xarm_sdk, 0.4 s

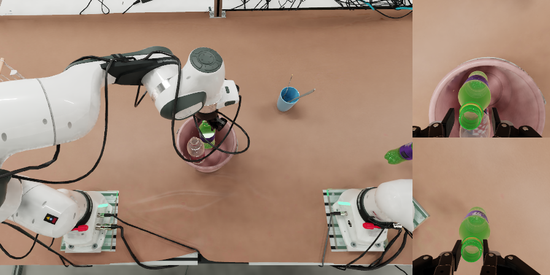R 194 -712 237, 0 0 -100, 76 -65 0, 32. L 268 58 237, 0 0 -100, -57 -82 0, 54. Camera -47 49 1027, 32 1 -95, -1 -100 -2
right.set_servo_cartesian([194.0, -711.8, 236.7, 180.0, -0.2, 49.8])
right.set_gripper_position(313)
left.set_servo_cartesian([268.5, 57.7, 237.4, -179.8, 0.2, -34.5])
left.set_gripper_position(519)

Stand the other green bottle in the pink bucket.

right.set_servo_cartesian([194.0, -711.6, 236.6, 180.0, -0.2, 49.8])
right.set_gripper_position(1)
left.set_servo_cartesian([268.9, 56.8, 248.3, -179.9, -0.1, -34.5])
left.set_gripper_position(516)
